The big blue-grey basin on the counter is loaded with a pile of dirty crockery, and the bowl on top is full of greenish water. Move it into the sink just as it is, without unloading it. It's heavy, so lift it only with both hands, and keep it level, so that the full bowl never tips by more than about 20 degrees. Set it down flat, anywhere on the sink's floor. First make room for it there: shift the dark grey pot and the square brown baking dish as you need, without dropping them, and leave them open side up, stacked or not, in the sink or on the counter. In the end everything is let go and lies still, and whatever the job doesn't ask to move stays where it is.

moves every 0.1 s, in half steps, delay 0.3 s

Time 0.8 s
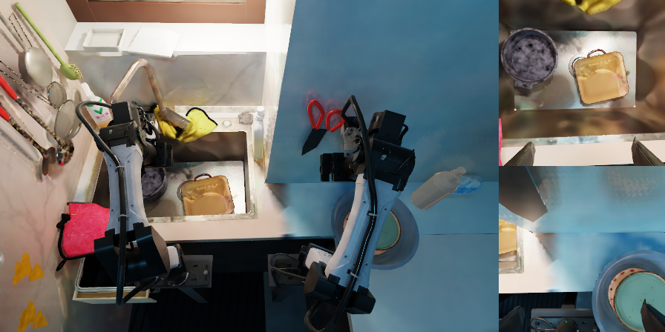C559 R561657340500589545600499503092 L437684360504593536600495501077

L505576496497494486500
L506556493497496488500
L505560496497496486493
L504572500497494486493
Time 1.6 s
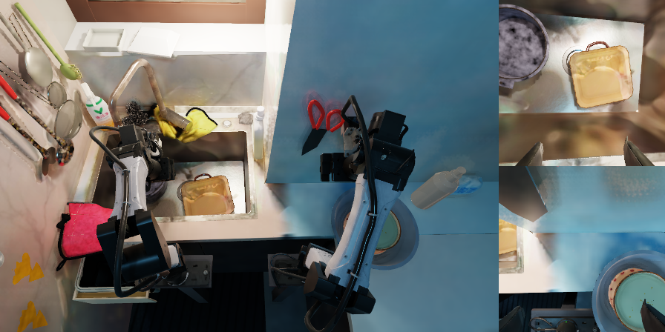C559 R561657340500589545600499503092 L436706360510594534599488505064

L505588496493494483500
L508568488492494486500
L508566493492494486493
L506570498497494486493
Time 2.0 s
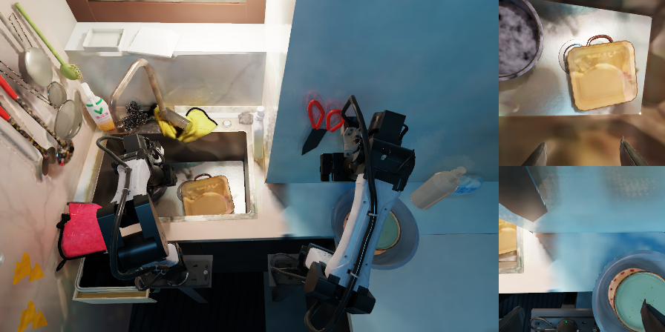C559 R561657340500589545600499503092 L436719360513594531598484508057

L506588493493494483500
L510570487491494484500
L511566489494494485493
L507570497497494486493
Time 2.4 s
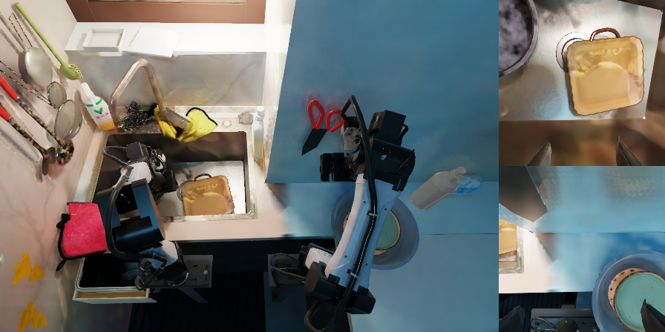C559 R561657340500589545600499503092 L435730360517594529597480511051

L508586493493492483500
L510568487491494484500
L510562487493494483494
L507558495497494486494
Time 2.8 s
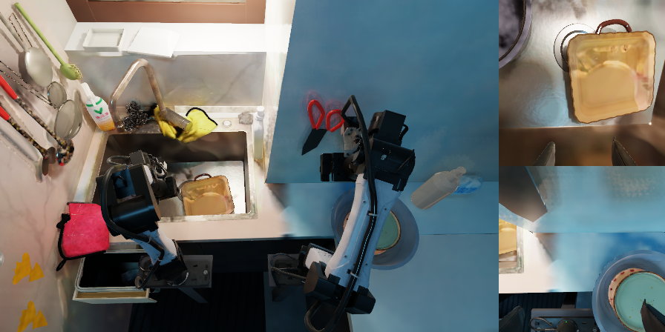C559 R561657340500589545600499503092 L435743360520594527596475514044

L508562493497494486500
L511556489495494487500
L512540491497496486500
L510532492497496488500
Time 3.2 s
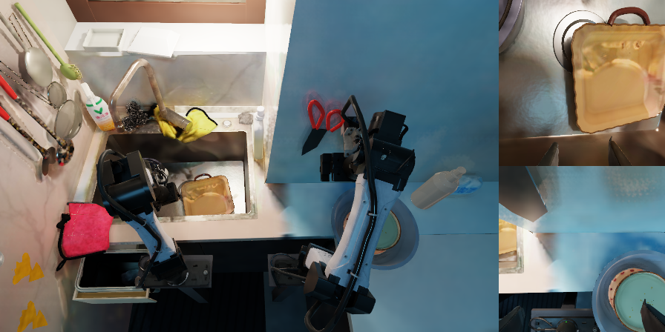C559 R561657340500589545600499503092 L435754360524594524594471517038

L507526497500496489500
L504522500501496491500
L505520502499496492500
L504516505501496493500
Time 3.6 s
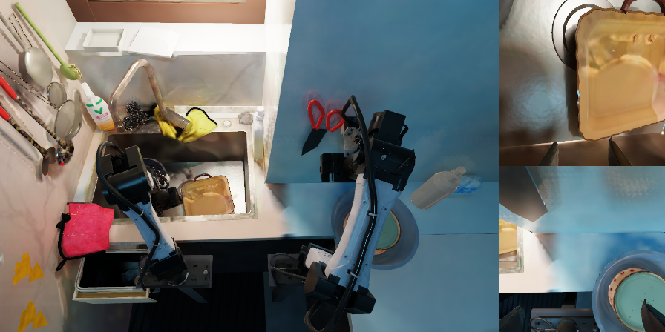C559 R561657340500589545600499503092 L435761359527594522593468519038

L501516508502496495500
L500514511504496494500
L501512508501496493500
L500506511504496494500
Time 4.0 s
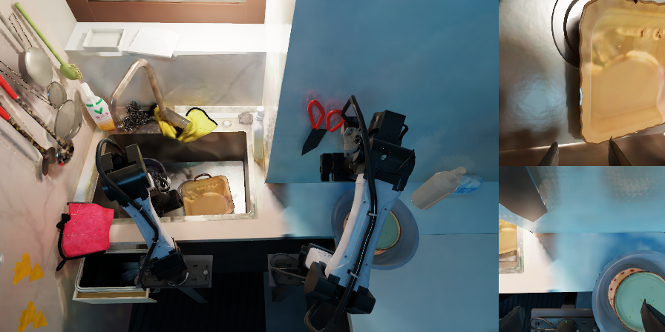C559 R561657340500589545600499503092 L436765358529593521592467521038

L499500513505498496500
L499498513505498496500
L499498513505498496500
L499498513505498496500
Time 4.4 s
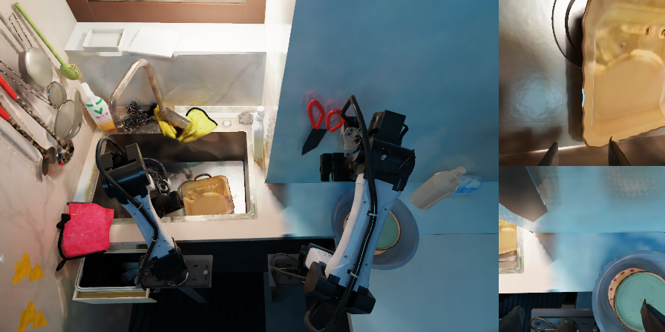C559 R561657340500589545600499503092 L436767357530593520592466521038

L499498513505498496500
L499498513
L499498513
L500498511
L500498506
hold
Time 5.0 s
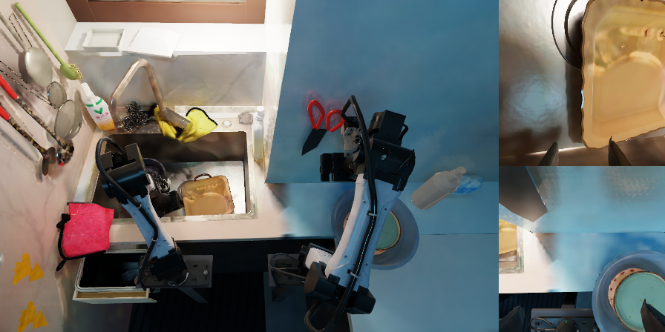C559 R561657340500589545600499503092 L436767358530593521591465521038

hold
hold
L506514509502498495493
L510530515506498487493
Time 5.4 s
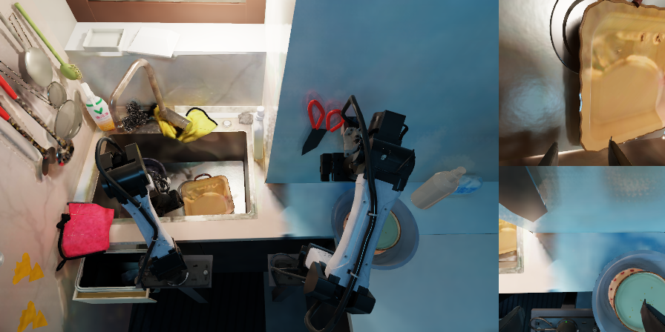C559 R561657340500589545600499503092 L436766359531592522591464521038

L520544518504498483494
L526546516504500483500
L527538515503500486500
L522526511502500488500
L523520508501502491500
